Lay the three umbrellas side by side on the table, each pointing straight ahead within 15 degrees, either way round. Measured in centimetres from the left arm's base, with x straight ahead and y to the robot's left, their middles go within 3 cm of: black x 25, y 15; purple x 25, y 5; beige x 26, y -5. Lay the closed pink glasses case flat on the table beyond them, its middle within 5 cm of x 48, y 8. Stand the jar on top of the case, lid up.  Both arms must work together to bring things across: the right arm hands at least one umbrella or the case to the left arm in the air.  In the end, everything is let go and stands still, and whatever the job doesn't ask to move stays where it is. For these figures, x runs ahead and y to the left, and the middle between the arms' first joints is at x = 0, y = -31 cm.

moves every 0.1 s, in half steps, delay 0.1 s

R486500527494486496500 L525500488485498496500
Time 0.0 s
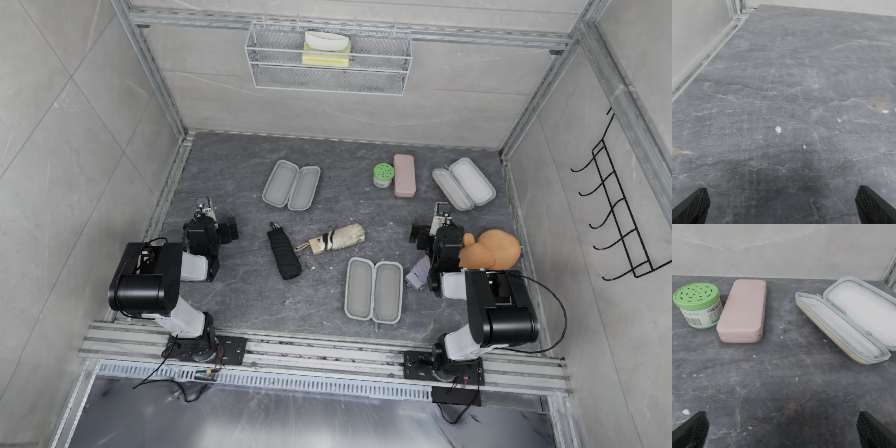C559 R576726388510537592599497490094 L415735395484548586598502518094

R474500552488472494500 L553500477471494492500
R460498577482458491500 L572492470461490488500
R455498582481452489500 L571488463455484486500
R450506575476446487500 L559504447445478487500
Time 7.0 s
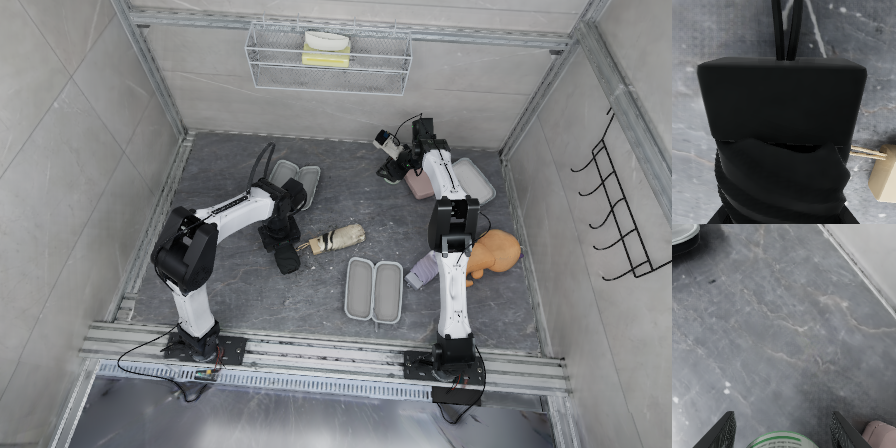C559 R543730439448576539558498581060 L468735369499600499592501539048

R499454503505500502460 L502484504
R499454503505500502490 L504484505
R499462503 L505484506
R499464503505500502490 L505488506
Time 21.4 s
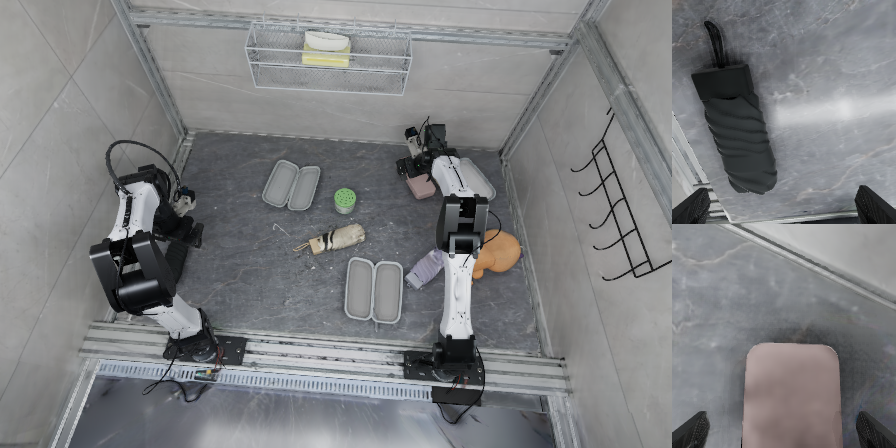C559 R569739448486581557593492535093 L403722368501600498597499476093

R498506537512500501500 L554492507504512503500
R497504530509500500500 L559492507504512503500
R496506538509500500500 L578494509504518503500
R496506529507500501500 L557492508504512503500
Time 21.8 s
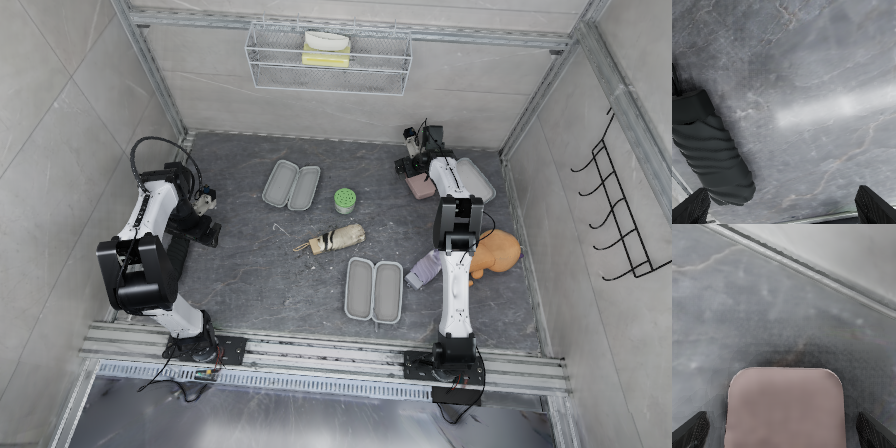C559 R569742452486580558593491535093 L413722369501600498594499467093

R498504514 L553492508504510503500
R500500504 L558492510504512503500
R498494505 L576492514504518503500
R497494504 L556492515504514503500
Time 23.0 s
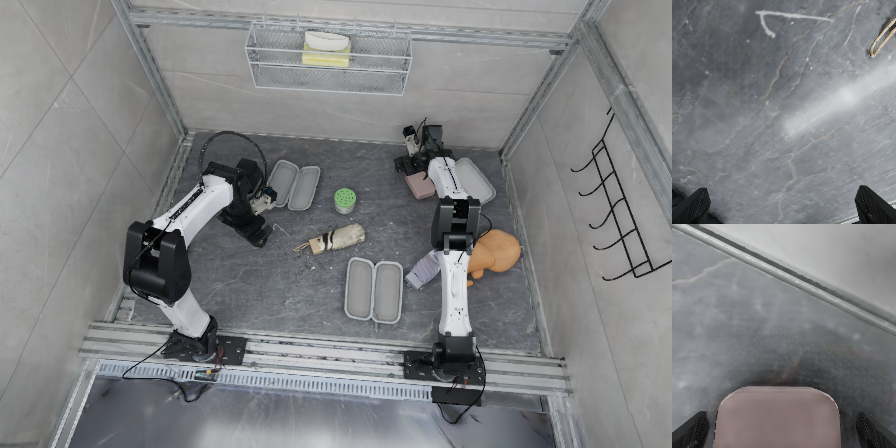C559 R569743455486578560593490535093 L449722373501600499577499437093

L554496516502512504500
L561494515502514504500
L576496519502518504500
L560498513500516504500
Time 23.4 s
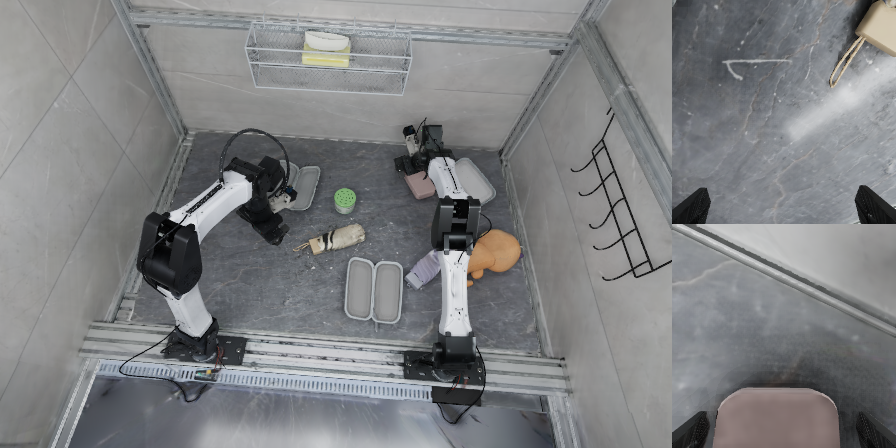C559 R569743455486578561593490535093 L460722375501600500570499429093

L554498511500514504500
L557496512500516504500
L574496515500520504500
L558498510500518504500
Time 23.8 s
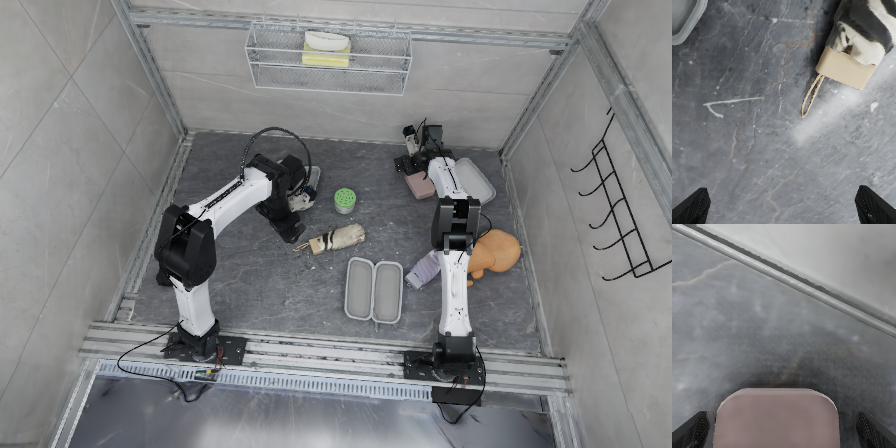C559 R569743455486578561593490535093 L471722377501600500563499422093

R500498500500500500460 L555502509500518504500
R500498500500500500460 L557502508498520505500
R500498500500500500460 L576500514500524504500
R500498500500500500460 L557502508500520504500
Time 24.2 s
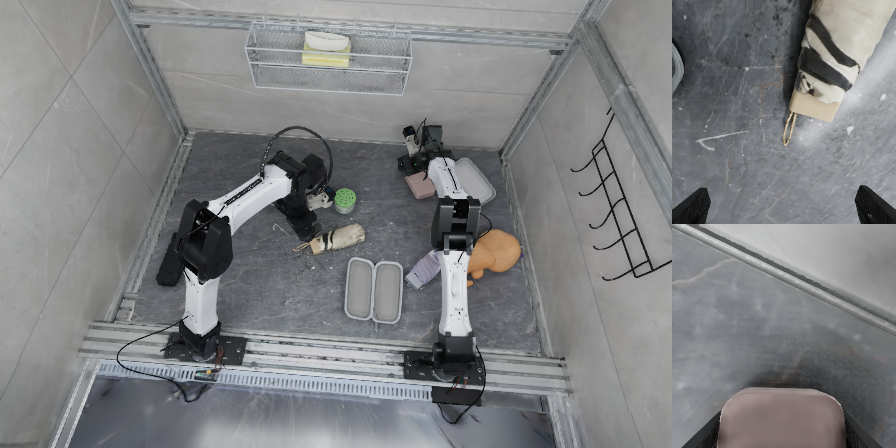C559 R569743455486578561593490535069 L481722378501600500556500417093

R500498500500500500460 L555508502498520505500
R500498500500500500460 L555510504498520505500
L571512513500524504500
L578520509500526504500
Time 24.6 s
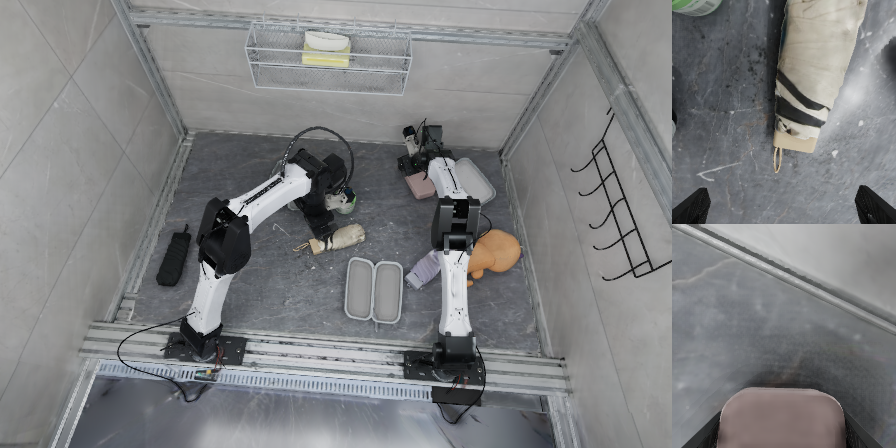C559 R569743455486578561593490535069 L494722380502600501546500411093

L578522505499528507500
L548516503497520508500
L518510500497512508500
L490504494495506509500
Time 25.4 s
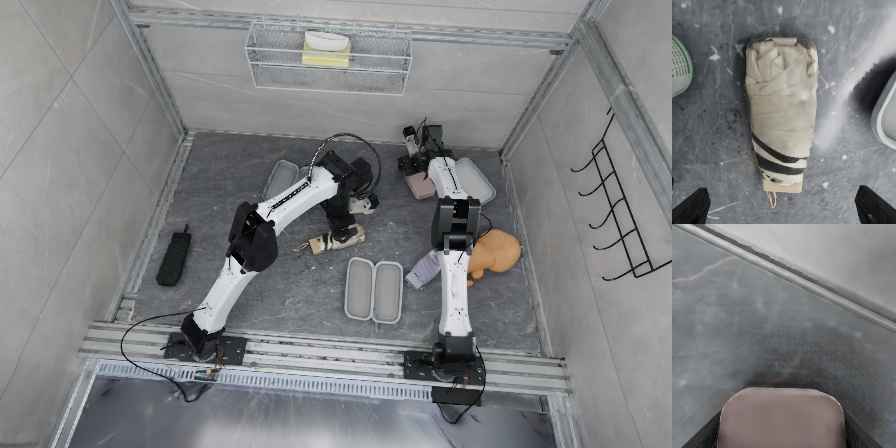C559 R569743455486579560593491535069 L507726381501600500533499406093

R478428491 L495500504
R477420493506500499490 L497500504
R479412497510500497490
R484410499510502497490
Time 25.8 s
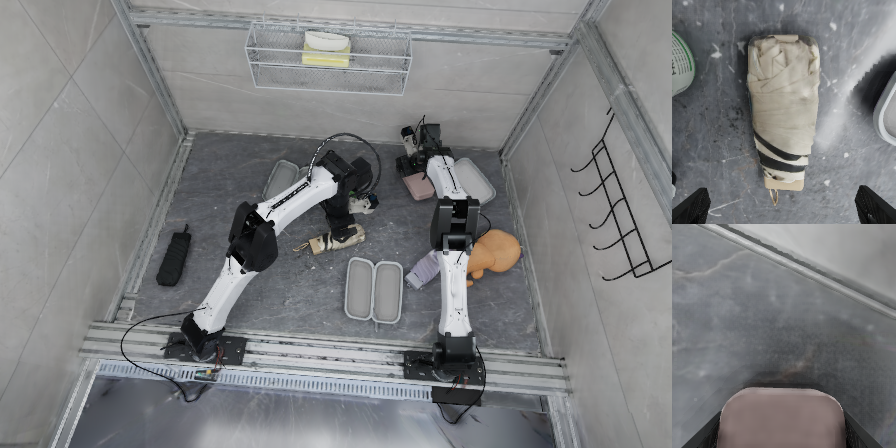C559 R566742452485581557593493535069 L506725381500600500532500405093

R488414499510502497490
R488422499510502497490
R489424501510502497490
R487420502512502497490
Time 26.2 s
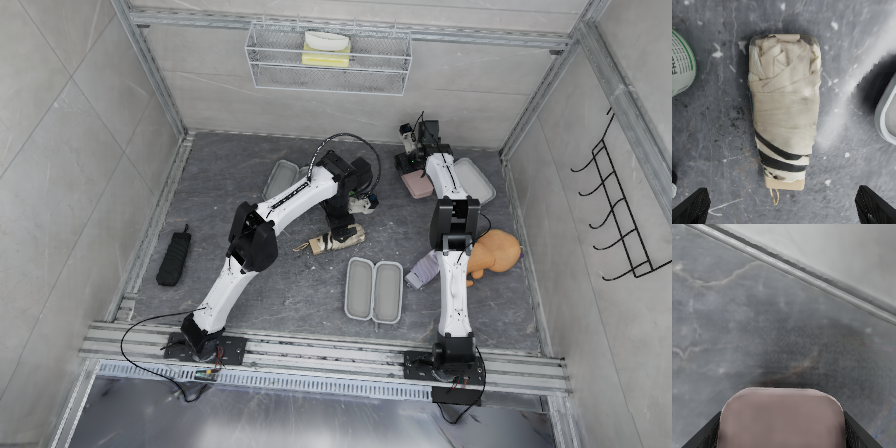C559 R565738451485581556593493535069 L506725381500600500532501405093

R487420502512500497490
R490422503513500498490
R493426503513500498490
R496432506513502498490
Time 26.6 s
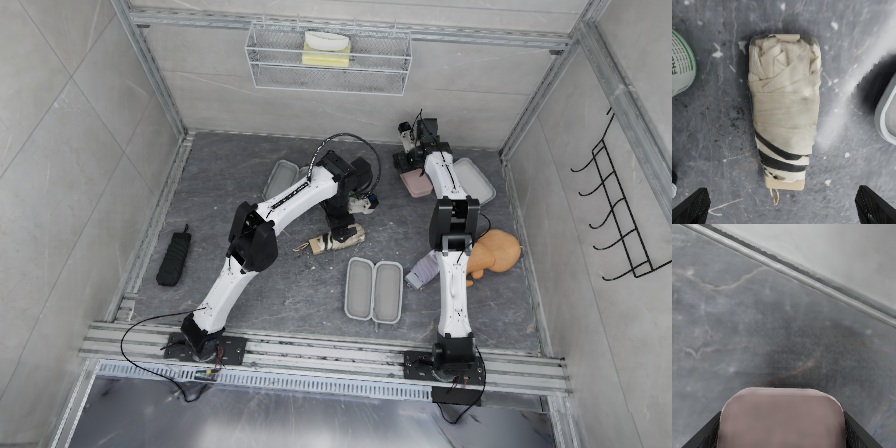C559 R563736451485581556593493535069 L506725381500600500532501405093

R495438504510500497490
R495442504510500497490
R495442504510500497490
R496444506510500497490
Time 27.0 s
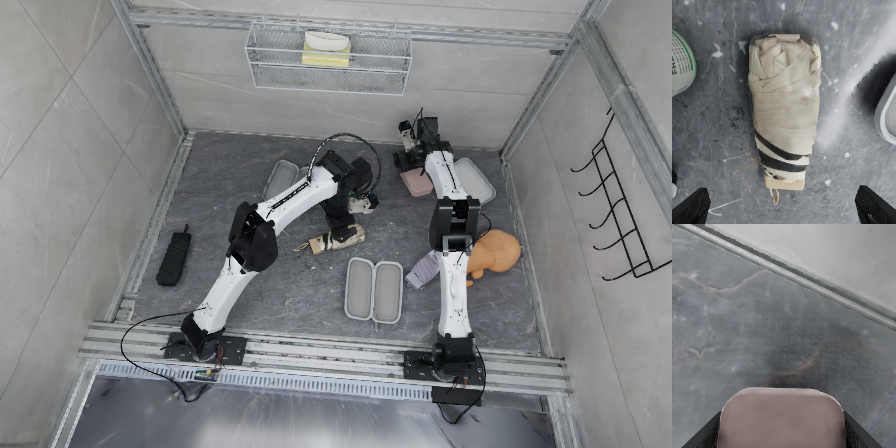C559 R563734451485581557593492535069 L506725381500600500532501405093

R497454508510500497490
R498474505506500499490
hold
R503512501
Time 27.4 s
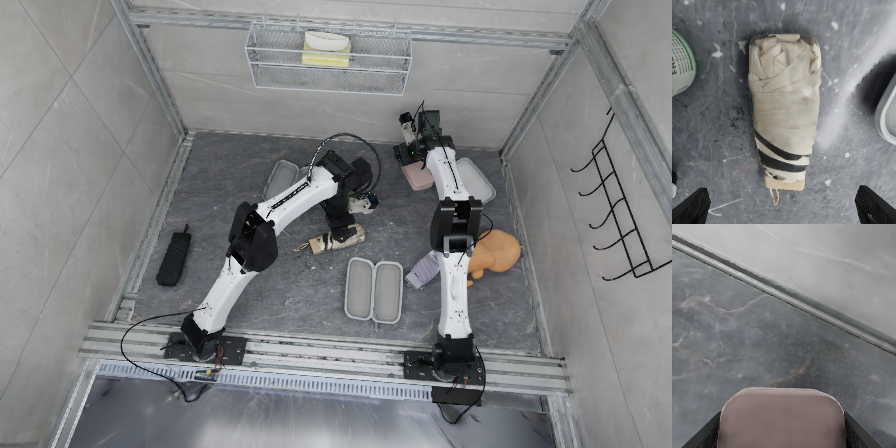C559 R563726452486578561593490534069 L506725381499600500532501405093

R502516499
R502516499
R502514499
R502516499
R502514499
R502514499
R503514501
R501512502
R501510502
R501510502
R501510502
R501510502
R501510502
R500508500
hold
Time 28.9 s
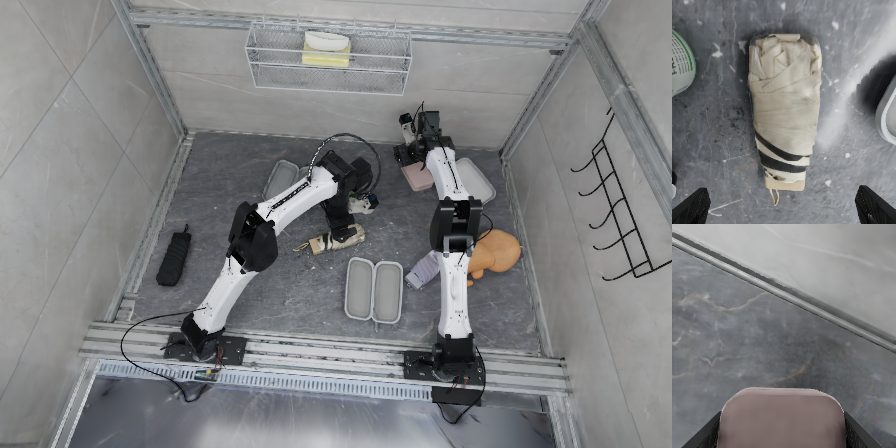C559 R563727452486579560593490534069 L506725381499600500532501405093

hold
hold
hold
hold
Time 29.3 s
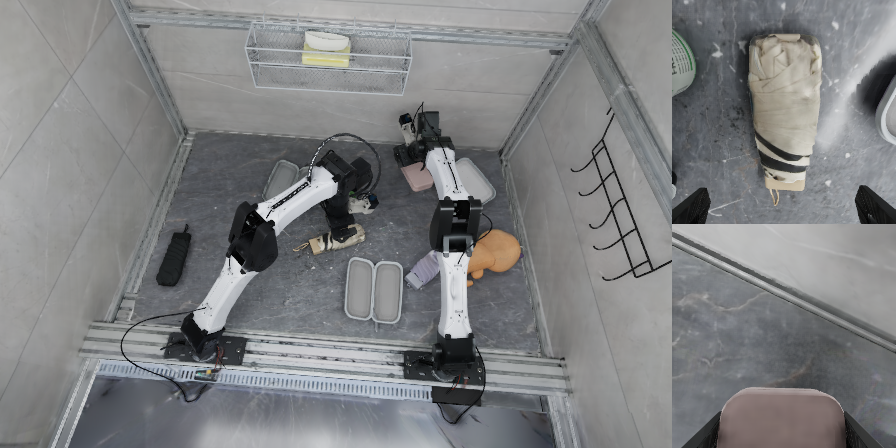C559 R563727452486578561593490534069 L506725381499600500532501405093

R484518481500506500490 L510528502
R469536464500514500490 L520556504497498499500
R472524465500514500490 L520554504
R472496493513510500490 L519564502
R486476522525506501490 L516566501
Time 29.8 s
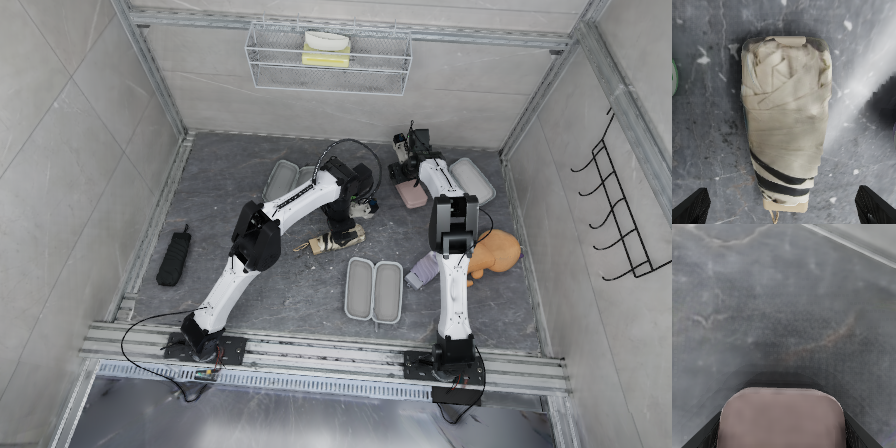C559 R560742444489584553594492532069 L507733381498600499532500405093

R497478517519506502490 L514548502505500496500
R502488513513506500490 L519538506505500493500
R502500508509504500490 L522532509507500492500
R502500504504504500490 L516524506505498493500
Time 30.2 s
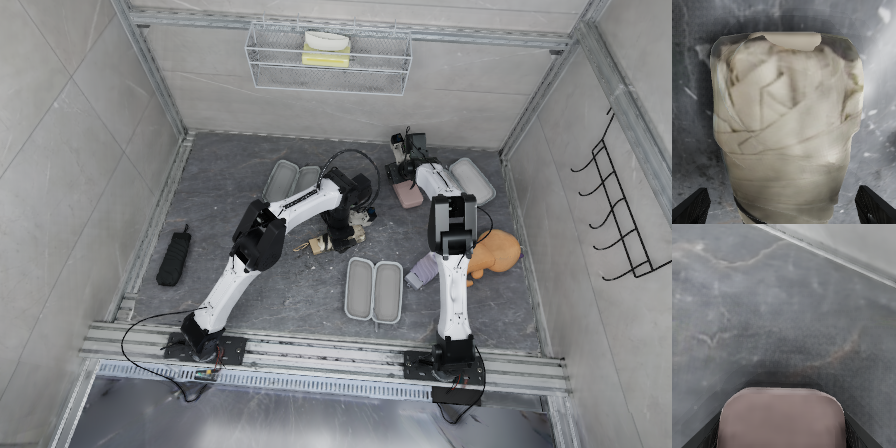C559 R558743447488579560595491531069 L507743381497600498533499405093

L512512503505498496500
R502498495 L513500505505498496500
R502498495 L512494503
R502498495 L512494501
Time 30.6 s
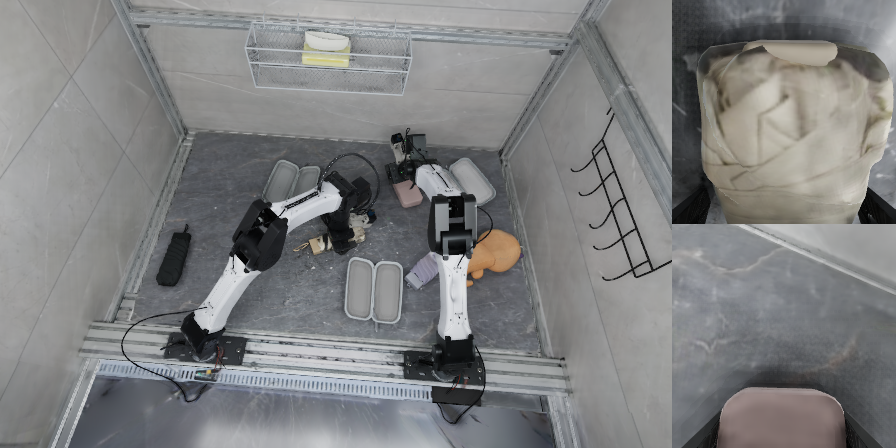C559 R558743447488578561595490531069 L507746382498600499533500406093

R502498495 L508494498
R500498496 L506494499
R500500496 L505496497
R499500494500502500526 L505496497501502497460
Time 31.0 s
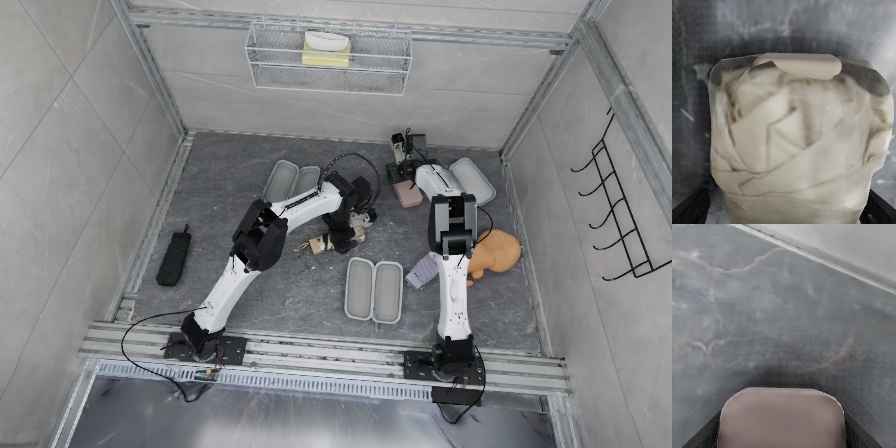C559 R559743447489578561595490529069 L508746382499600500534500406093

R500498496500500500526 L504496498499502498460
R498498496500500500523 L502496499500502500460
R496490502 L498496501500500500460
R496490502 L498496501500500500460
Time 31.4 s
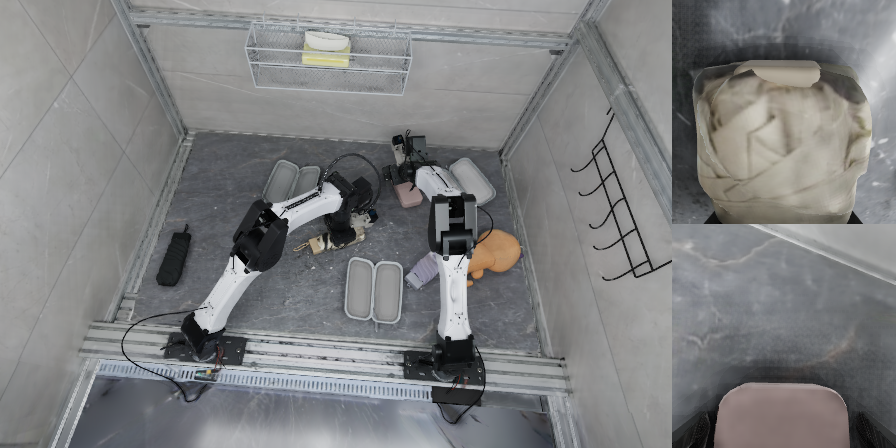C559 R559744446490579561595490528093 L509746382499600500534500406051

R496490502 L500496500500500500460
R496490502 L500496500500500500460
R496490502 L500496500500500500460
R499466503 L500474500
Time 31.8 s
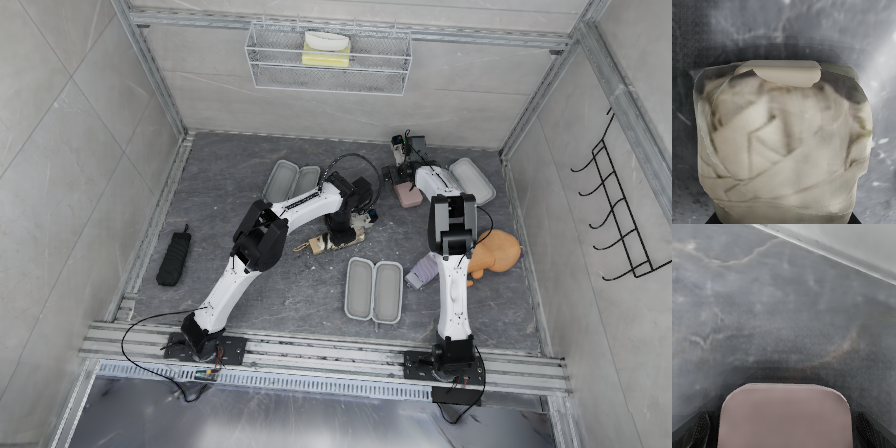C559 R559744446490579561595490528093 L509746382499600500534500406050

R501440502 L500452500
R505402491506498504500 L501422502
R508370485512498507500 L500404500
R516388459514498511500 L496428495
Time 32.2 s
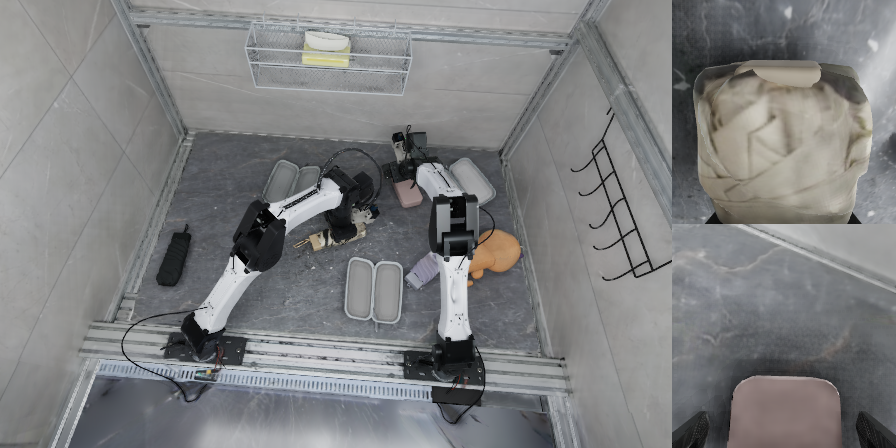C559 R558737445490579561595491529093 L509739383500600501534501406050

R522430436513498514500 L488464490
R529476422509498514500 L485496487494500505490
R528498453508500512500 L488500490495500504490
R526494461512500512500 L496500495
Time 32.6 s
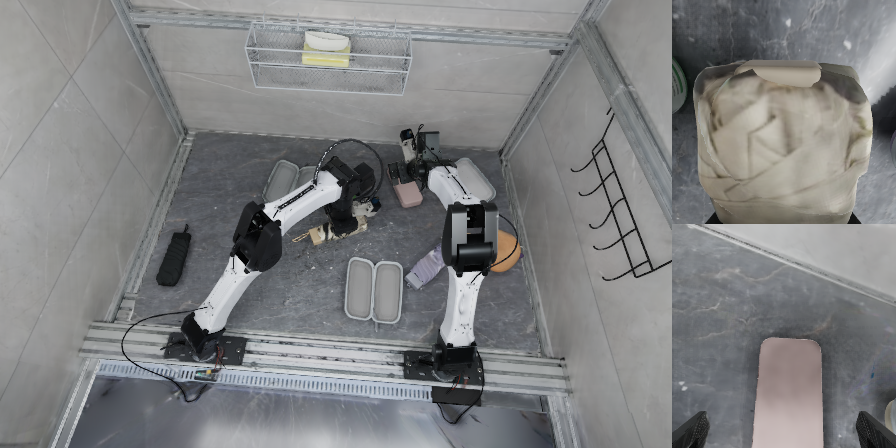C559 R559725434486575564595493530093 L509732382500600501534501406050

R522484463517500512500 L496500497
R522482454517500512500
R522474467520500513500
R519474480519500511500
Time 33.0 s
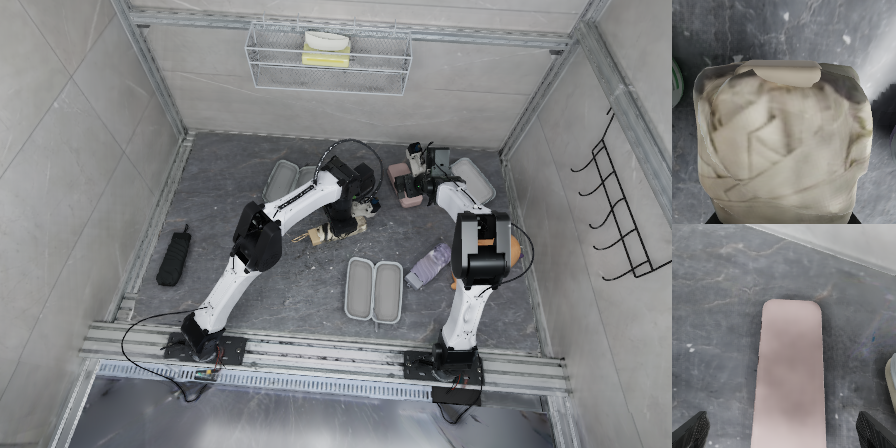C559 R563726422483574565596497529093 L509732382499600500534500406050

R515482484516498510500
R512488488513498509500
R512490492511500508500
R513492494510500506500
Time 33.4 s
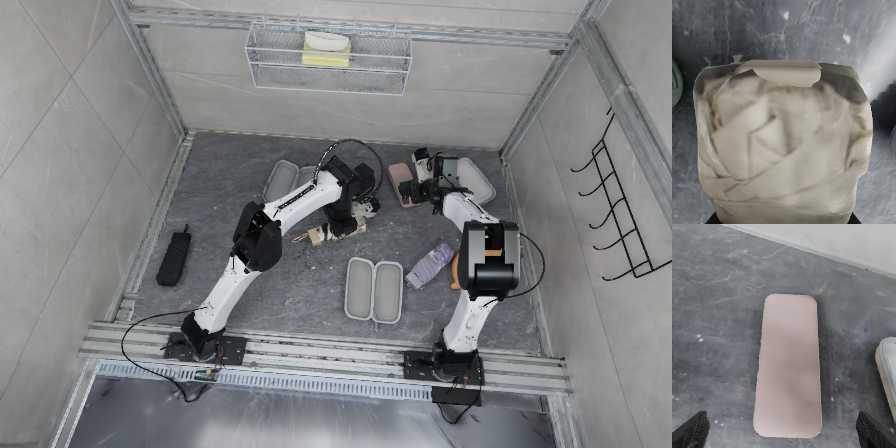C559 R565724418480570569596498529093 L508732382499600500534500406050

R511492495510500506500
R513492494507500505500
R513492494507500505500
R512492497507500505500
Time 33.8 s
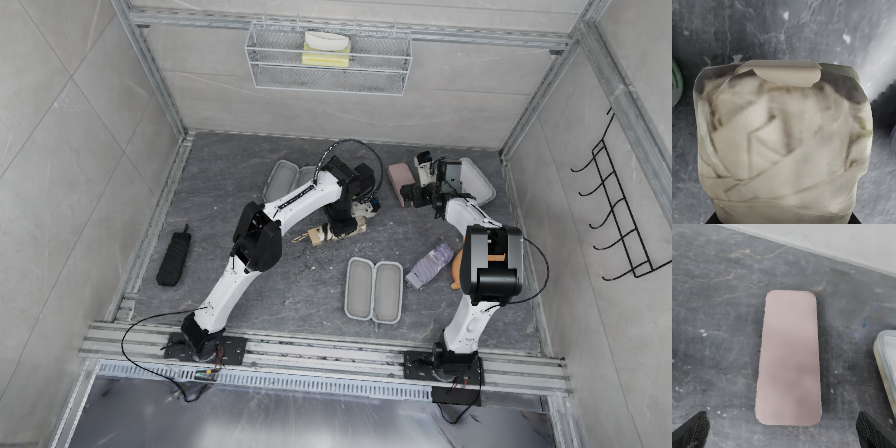C559 R566724415479568570596499529093 L508732382499600500534500406050

R509496500507500505500
R507496505506500504500
R506498508506500504500
R506498508
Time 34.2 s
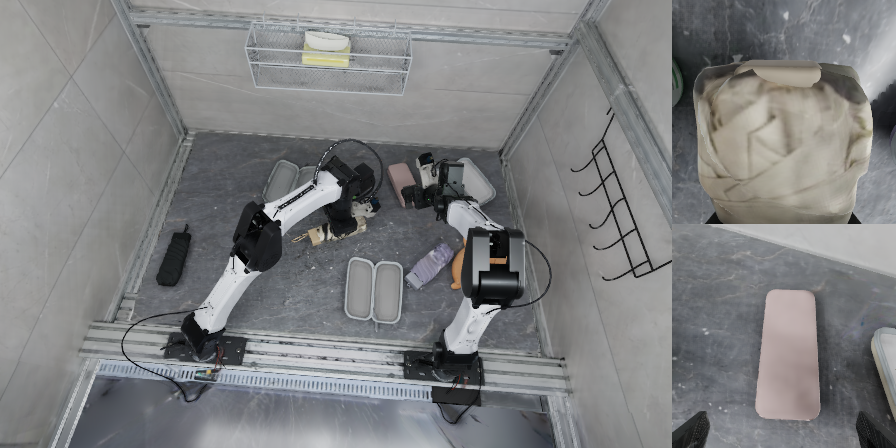C559 R566723414479567571596500529093 L508732382499600500534500406050

R506498508
R505498506
R504500505
hold
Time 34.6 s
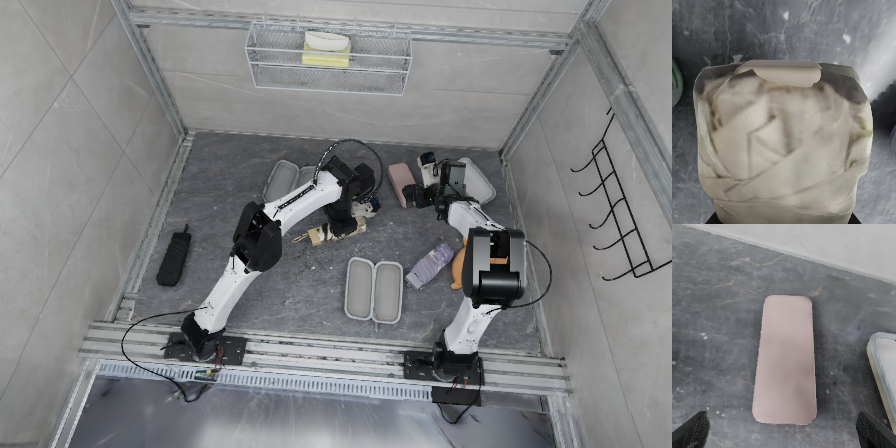C559 R567722415478565573596500529093 L508732382499600500534500406050

R500506500
R499506498
R499508498
R499506498
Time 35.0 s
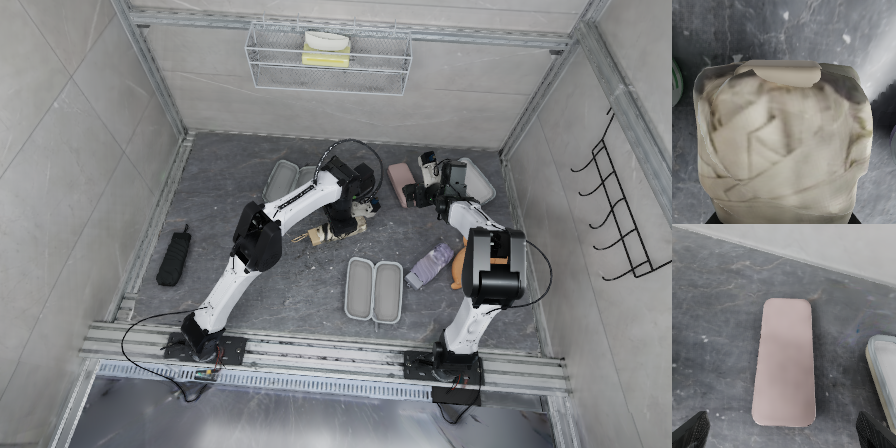C559 R567722415477564573596500529093 L509732382499600500534500406050

R499506498
R499506498
R500506500
R500506500
R497534508497502499500 L472502493500488500490
R497562517497504499500 L444500489500474500490
R497564517 L446496489500474500490
R501574520497506499500 L441470502508466494490
R496566529 L442460508513460489490
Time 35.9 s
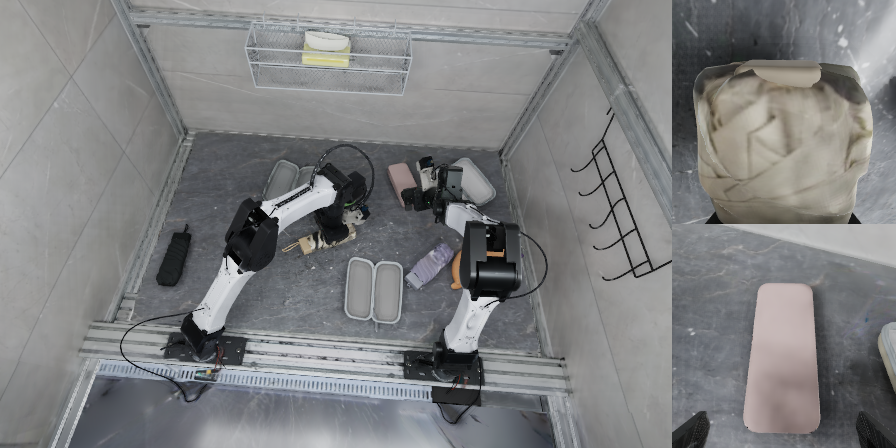C559 R568730416478567571596502528093 L501737378494600495541498409050

R494548529505504497500 L449468500511466490490
R492546524 L442472499510462493490
R492538524505502497500 L437480499510458493490
R494528521505500497500 L445484498508466494490
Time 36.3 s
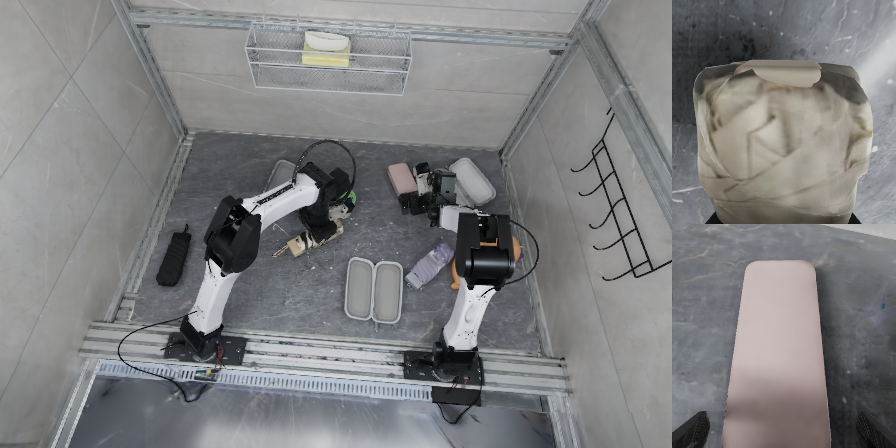C559 R567739419479567571596502526093 L491734377497600497556499417050

R495520513 L437480497508462494490
R496504511 L435480498510458493490
R496498511 L445482496509466496490
R495498509 L437482495507462497490
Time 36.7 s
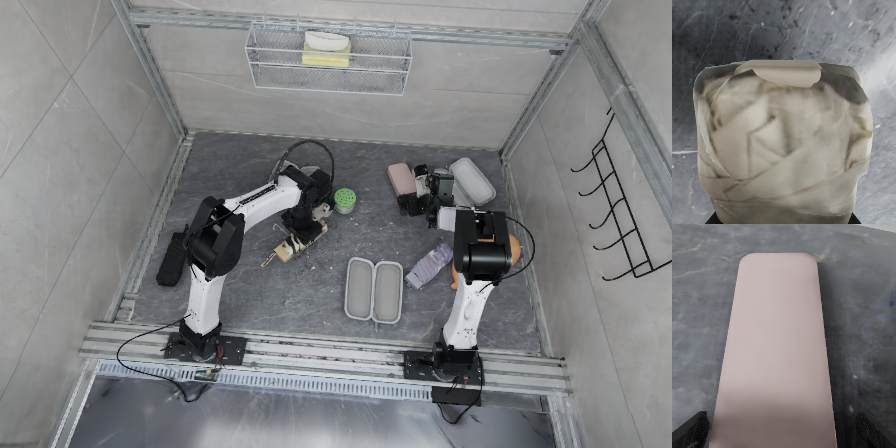C559 R567742420479566572596502526093 L480734376497600496570499429050

R496500506 L433484495509460496490
R496502506 L441488493507466497490
R498502505 L432486493508462498490
R500502504 L430486494508460498490
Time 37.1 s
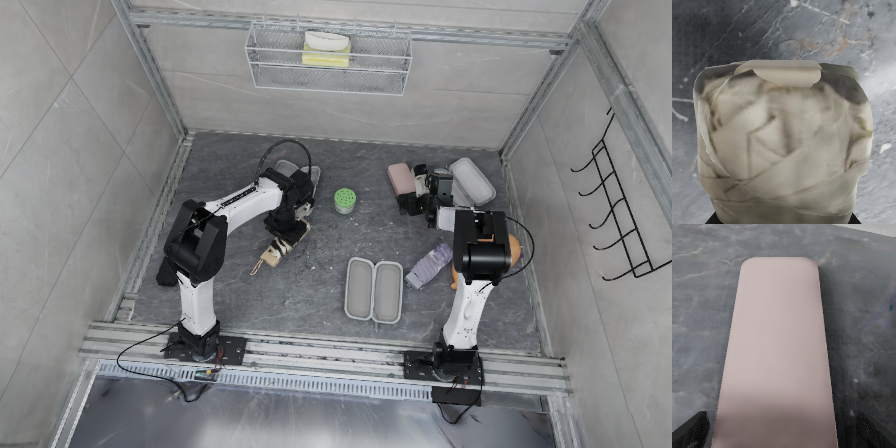C559 R567742420480566572596501526093 L470734374498600497582500443050

R500498504 L439490489506466499490
R500494504 L429488490506462499490
R500494504 L427490491506460499490
R499494503 L437492488506468499490
